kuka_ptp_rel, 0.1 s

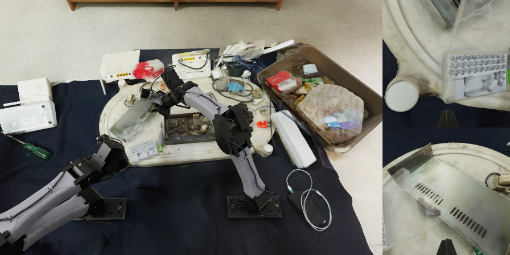R joints 37 133 113 -36 -39 -44, 392 114 111, -2 76 -65, 100 3 0, 0. L joints -40 44 28 -44 -11 -60, 179 215 80, 49 -14 -86, 32 -89 32, 0. Camera -115 -49 916, 46 -1 -89, -1 -100 1

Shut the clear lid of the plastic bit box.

R: PTP_REL {A1 0.10, A2 0.92, A3 1.41, A4 -0.73, A5 -0.24, A6 -0.51}
L: PTP_REL {A1 -0.42, A2 -0.05, A3 -0.16, A4 0.07, A5 -0.21, A6 -0.39}
